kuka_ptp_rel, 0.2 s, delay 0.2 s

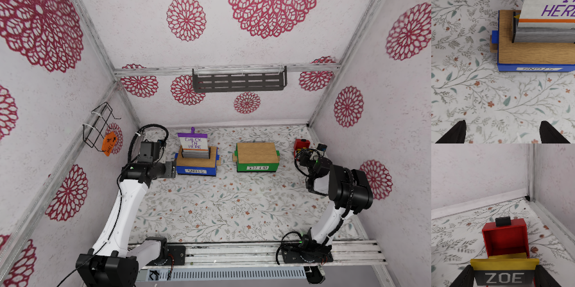R joints -19 110 37 61 -9 8, 456 -434 100, 97 -17 -20, -20 -97 -17, 57. L joints -5 68 69 -57 0 0, 297 278 229, 57 -5 -82, -9 -100 0, 72. Camera -115 52 888, 64 1 -77, -2 -100 -3

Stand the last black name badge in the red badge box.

R: PTP_REL {A1 -0.43, A2 7.12, A3 1.01, A4 5.43, A5 -1.22, A6 0.66}
R: GRIP(50.6)
L: GRIP(71.6)
